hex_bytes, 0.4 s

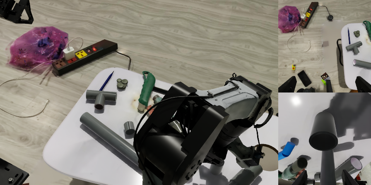R 158 745 464, -30 94 15, -39 2 -92, 55. L -313 509 712, 25 87 44, 88 -2 -47, 95. Camera 817, 0 75 66, 100 0 0

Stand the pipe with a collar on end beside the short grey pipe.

9B182872E6EB895493698800800800800800800000
